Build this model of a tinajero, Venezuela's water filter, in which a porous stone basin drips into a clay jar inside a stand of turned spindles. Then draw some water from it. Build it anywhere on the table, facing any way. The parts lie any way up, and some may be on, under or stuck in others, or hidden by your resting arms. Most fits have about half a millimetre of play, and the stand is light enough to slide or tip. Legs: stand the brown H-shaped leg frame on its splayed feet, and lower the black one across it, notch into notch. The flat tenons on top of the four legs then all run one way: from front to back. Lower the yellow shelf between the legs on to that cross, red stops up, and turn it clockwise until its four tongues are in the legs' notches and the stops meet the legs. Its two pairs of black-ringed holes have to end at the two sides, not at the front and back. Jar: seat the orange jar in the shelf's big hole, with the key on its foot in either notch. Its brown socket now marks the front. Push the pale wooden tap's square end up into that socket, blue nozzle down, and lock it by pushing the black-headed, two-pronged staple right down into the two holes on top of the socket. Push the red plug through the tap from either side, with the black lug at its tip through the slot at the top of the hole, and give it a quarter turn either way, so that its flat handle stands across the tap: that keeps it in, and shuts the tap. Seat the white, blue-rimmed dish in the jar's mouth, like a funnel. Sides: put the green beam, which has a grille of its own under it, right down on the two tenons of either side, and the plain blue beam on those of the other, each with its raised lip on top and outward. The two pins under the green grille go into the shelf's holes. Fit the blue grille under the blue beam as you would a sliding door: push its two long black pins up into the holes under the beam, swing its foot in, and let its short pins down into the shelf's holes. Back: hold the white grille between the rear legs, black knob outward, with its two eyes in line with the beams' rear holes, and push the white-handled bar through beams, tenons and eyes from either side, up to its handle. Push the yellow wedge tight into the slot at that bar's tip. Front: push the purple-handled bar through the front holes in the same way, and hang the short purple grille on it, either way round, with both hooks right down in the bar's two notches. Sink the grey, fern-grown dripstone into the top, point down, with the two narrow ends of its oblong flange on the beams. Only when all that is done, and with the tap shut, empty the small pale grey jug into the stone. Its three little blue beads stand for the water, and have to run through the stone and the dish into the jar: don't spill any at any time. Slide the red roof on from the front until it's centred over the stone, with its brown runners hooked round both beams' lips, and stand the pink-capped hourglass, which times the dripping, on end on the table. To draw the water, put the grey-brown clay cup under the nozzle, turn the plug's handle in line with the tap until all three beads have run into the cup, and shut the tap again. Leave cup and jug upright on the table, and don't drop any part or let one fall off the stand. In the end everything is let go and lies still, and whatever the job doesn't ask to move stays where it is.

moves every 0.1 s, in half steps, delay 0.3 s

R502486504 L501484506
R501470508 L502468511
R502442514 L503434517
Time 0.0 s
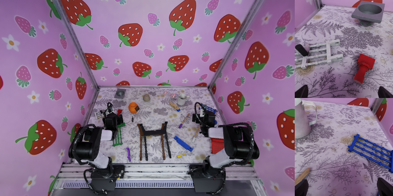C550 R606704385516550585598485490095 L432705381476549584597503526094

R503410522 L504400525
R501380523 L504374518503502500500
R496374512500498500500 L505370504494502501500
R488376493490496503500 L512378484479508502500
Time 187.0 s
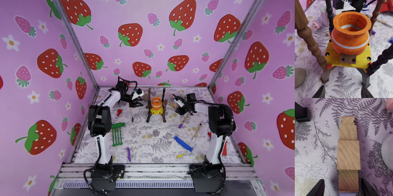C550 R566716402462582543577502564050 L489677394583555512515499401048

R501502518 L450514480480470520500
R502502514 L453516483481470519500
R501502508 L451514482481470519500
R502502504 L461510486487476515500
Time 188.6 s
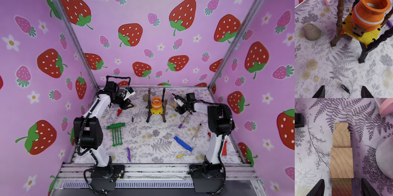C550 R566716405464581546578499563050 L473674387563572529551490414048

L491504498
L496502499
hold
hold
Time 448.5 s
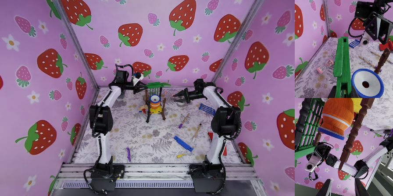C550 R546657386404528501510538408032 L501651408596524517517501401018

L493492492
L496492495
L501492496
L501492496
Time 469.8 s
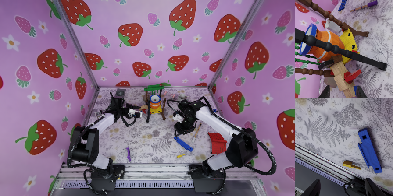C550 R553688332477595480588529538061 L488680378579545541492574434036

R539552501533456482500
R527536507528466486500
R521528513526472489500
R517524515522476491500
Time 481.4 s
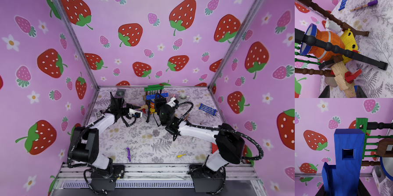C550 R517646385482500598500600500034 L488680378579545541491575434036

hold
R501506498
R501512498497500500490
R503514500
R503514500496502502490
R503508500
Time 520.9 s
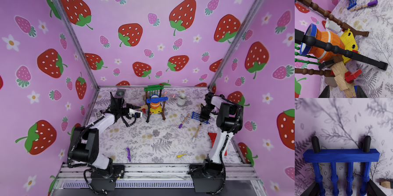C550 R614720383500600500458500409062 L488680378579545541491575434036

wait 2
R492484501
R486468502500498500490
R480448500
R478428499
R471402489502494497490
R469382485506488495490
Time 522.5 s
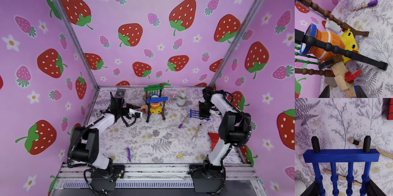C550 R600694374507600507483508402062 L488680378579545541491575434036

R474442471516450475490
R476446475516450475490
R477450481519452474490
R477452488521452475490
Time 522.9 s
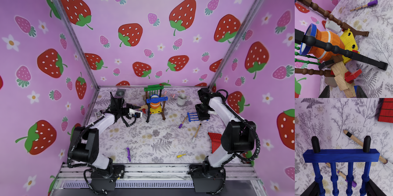C550 R594687367513598514509513401062 L488680378579545541491575434036

R476454492522452474490
R476454499523452475490
R475456504526452475490
R475458507528454476490
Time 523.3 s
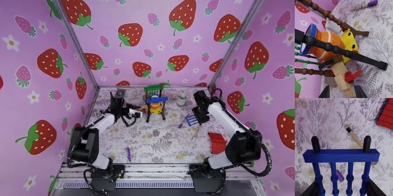C550 R589683362518596522534515407062 L488680378579545541491575434036

R474458511529454474490
R471456516531454475490
R467456521533454475490
R466456522535456476490
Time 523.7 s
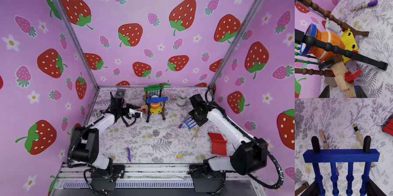C550 R584681360521592534557517419062 L488680378579545541491575434036

R464454526537456477490
R459452529537458477490
R453452533539458477490
R451450533541460478490
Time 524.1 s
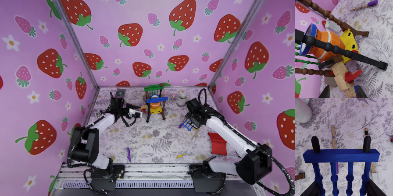C550 R578680360520585548576517437062 L488680378579545541491575434036

R445450534544460480490
R441444536546462482490
R433442537547464483490
R428440537549464484490
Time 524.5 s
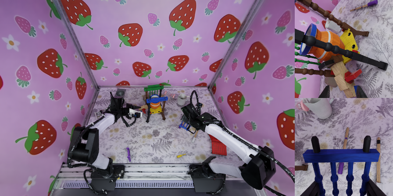C550 R571680361517577561590514458062 L488680378579545541491575434036

R423438537551466488490
R420436535553468489490
R410432535555468493490
R401432534556470494490
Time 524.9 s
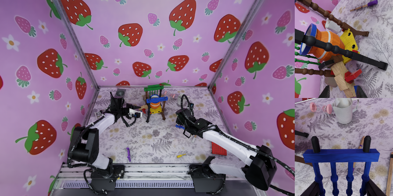C550 R561679363509566575598508481062 L488680378579545541491575434036

R426438530546480499490
R425442527546484502490
R419440525548484506490
R420444521544486505490
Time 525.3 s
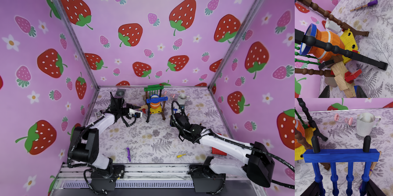C550 R548678365498551586600502501062 L488680378579545541491575434036

R415448522543486509490
R414446526545490513490
R411450524544490515490
R420456528540492517490
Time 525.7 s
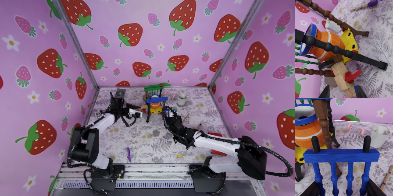C550 R538678367492539592599497510062 L488680378579545541491575434036

R437452531536496519490
R452450532532498521490
R457450528527498520490
R463448523523500519490
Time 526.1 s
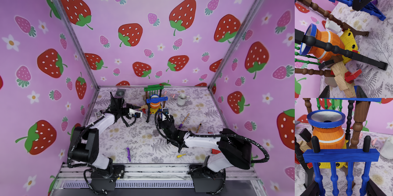C550 R527681370486528595599495516062 L488680378579545541491575434036

R469448522519500519490
R472448524517500517490
R473448527517500517490
R471452526515500516490
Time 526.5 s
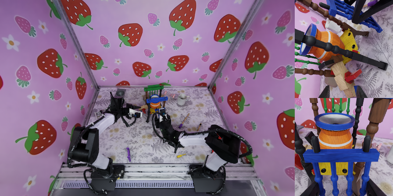C550 R523683372485523596598494517062 L488680378579545541491575434036

R473456527514500518490
R475454524514500518490
R477450521513500517490
R478448516513498517490
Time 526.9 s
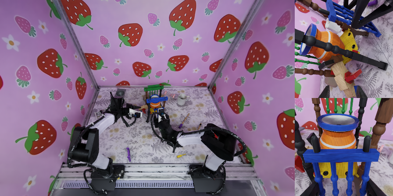C550 R521684374485521597598495517062 L488680378579545541491575434036

R478446516513498517490
R479450515511498516490
R479450515511498516490
R482458511511498513490
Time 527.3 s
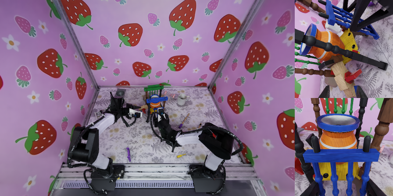C550 R521684375485520597599495516062 L488680378579545541491575434036

R491474506507500508490
R496490502
hold
hold
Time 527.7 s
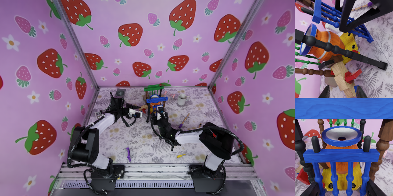C550 R519678376483514598599501517062 L488680378579545541491575434036

hold
hold
hold
hold
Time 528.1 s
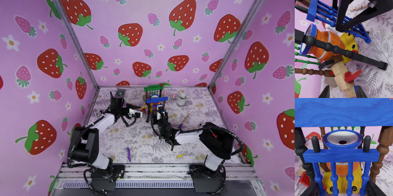C550 R518677377483514598599501517062 L488680378579545541491575434036

hold
R501500506
R499500512500500500490
R501500513
R501502516
R498502516501498498490
R496500512
R495498514
R495494514
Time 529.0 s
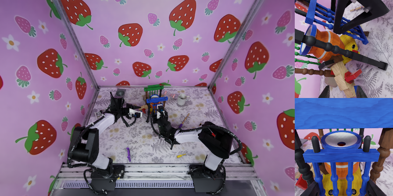C550 R519677379484514598599501516062 L488680378579545541491575434036

R495492514
R496496509
R498500503
hold
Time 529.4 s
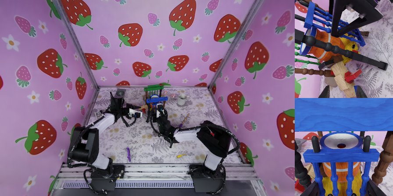C550 R518677381484513598599500516062 L488680378579545541491575434036

hold
hold
R499498502502498501490
R499494502
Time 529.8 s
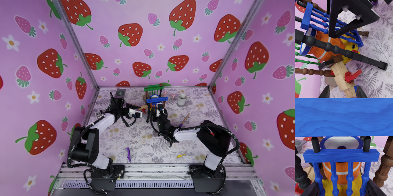C550 R518677381484513598599500516062 L488680378579545541491575434036

R499490502
R499488502503500502490
R499486502
R498482503505500504490
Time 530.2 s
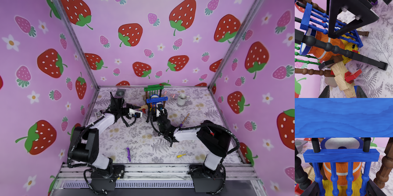C550 R518676382483513598599500517062 L488680378579545541491575434036

R499484502
R499486502
R500488503
R500490500
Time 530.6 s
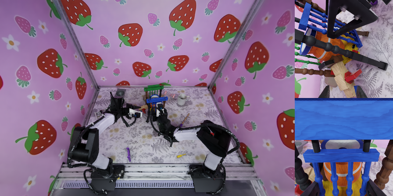C550 R518676382483512598599500517062 L488680378579545541491575434036

R500490500
R500490500
R500492500
R500492500
R500492500
R500494500
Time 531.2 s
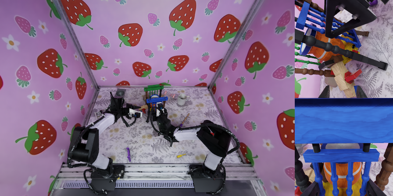C550 R518675382483511598599501517062 L488680378579545541491575434036

R500494500
R500496500
R500496500
R500496500
hold
R500496500
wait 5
R500492500
R502490501
R500484503503500500490
R500482503
R502490501
hold
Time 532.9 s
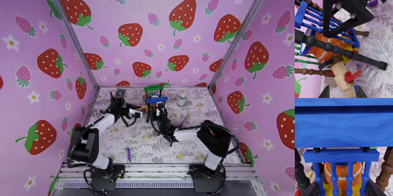C550 R517673382483510598599502517062 L488680378579545541491575434036

hold
hold
hold
hold
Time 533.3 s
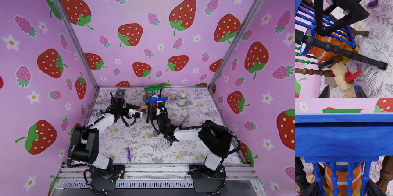C550 R517672383483509598599502517062 L488680378579545541491575434036

hold
R502502501503500500490
R499504502
R499504502506500502490
R498506503506500502490
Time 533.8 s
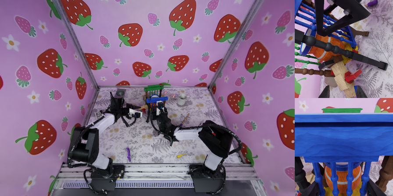C550 R517672383483509598599500517062 L488680378579545541491575434036

R498510503509500502490
R499518504507500500490
R499522504507500500490
R500528503
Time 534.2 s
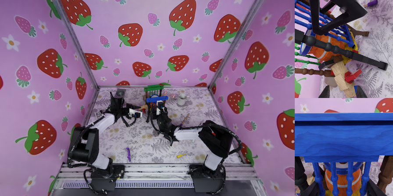C550 R517669383483506598599501517062 L488680378579545541491575434036

R502530501505500496490
R502530501505500496490
R502530501
R503530500
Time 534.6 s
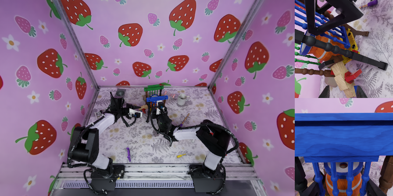C550 R517669384483501599599502517062 L488680378579545541491575434036

R501530498
R501530498
R501522498
R500510497
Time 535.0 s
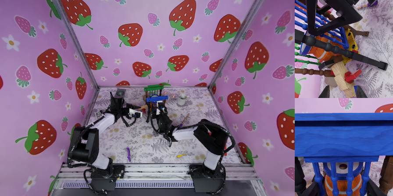C550 R517670384483499599599501517062 L488680378579545541491575434036

hold
hold
hold
hold
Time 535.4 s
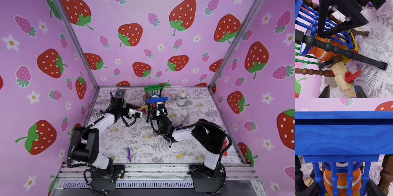C550 R517672384483500599599500517062 L488680378579545541491575434036

R500506500
R500508500
R500512500
R500514500
R499516502
R499512502
R500508500
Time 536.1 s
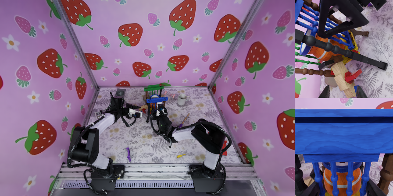C550 R518673384483500599599500517062 L488680378579545541491575434036

R500506500
hold
hold
hold
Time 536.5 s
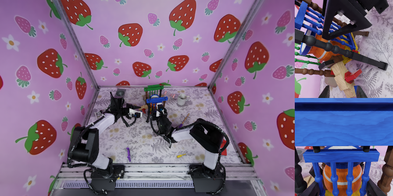C550 R517674384483500599599500517062 L488680378579545541491575434036

hold
hold
hold
R500502500
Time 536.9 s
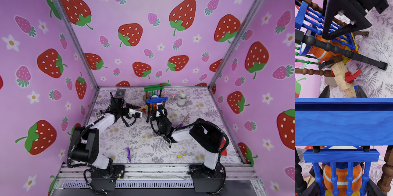C550 R517674384483500599599500517062 L488680378579545541491575434036

R500500500
R500500500500500500514
R500500500500500500512
R500500500500500500511
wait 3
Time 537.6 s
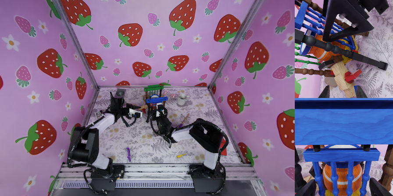C550 R517675384483500599599500517073 L488680378579545541491575434036

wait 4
R500498483 L492484504497496500506
R502498464 L487470508494492501506
R506498448 L487450518488486499500
R509486434 L493432527484480498500
R525474442501502506471 L491428533477470498500
R546470452495504506471 L488434533470462497500
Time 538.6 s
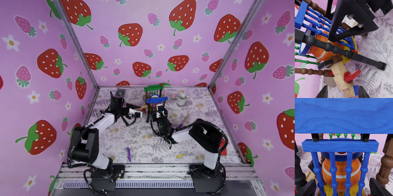C550 R518679380482503598598497518073 L488678378579547540492573432041

R569484477484506501484 L484450528467458498500
R581506495472508497500 L484462525465456497500
R565520503472506494500 L486476519471462496500
R566544504466506490500 L483480520472462497500
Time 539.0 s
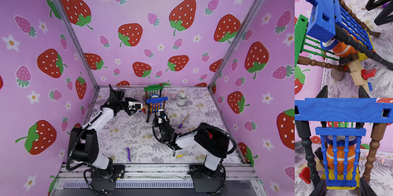C550 R523676371481504598598498519045 L486667385573549547504566425041

R564562497458504486500 L483482523474462495500
R559560494461504489500 L483482523478466496500
R564558490459506492500 L484486525476464495500
R568564485455506494500 L480492527475460494500
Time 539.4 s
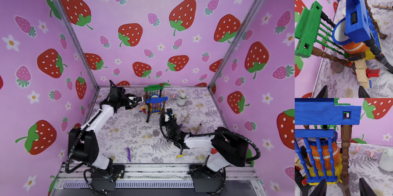C550 R534678373486518597599498514045 L485663388566554552518556419041

R558556485459506495500 L483496523478466496500
R563556479458508496500 L481496523479462495500
R563560475455510497500 L478494526478458493500
R554544478463508500500 L482496524481464496500
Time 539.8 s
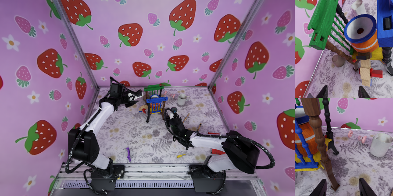C550 R544685373492535593599497510045 L483660391559558557533547418041

R556542474462512502500 L478496526482462494500
R558540468459512505500 L474498525480458493500
R545526476468512503500 L479500522485466494500
R546522472465514507500 L475500524485462494500
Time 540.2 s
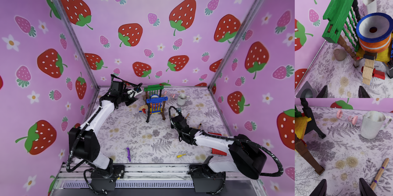C550 R554693370497553585600496505045 L481659393551562560547538421041

R547520467464516508500 L474500525483456493500
R560522459457522511500 L467500531482450491500
R563524452454524511500 L463502530483446490500
R556524444453524513500 L457508528483444490500
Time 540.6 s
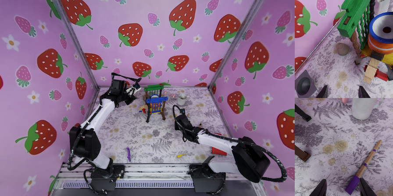C550 R562700366503568574600497499045 L477660396542565563562530427041

R552522439452524512500 L454510528483442490500
R547518436452526514500 L451512529484442488500
R543512435452528514500 L449512529486440489500
R538510431454528516500 L444514526487440491500
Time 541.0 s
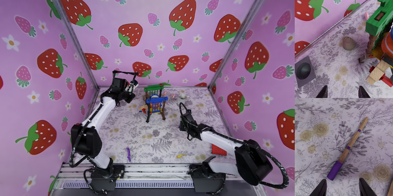C550 R573705360508582556599500485045 L473661399530569566579520442041

R535508429454528516500 L444514526490440490500
R531506428453530517500 L442516525492440491500
R527502430453530517500 L441518523493438492500
R521500434453530520500 L436520523493438492500
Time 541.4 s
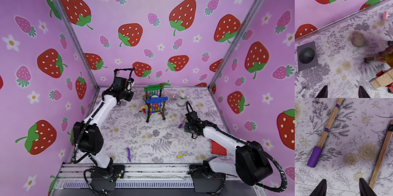C550 R580707352509593537596503471045 L467663402517573566592511463041

R517498433453530520500 L432522522496436492500
R512498437457528518500 L427524518498436493500
R507496443463526517500 L427526518499436494500
R504498451469520515500 L425530514498436496500
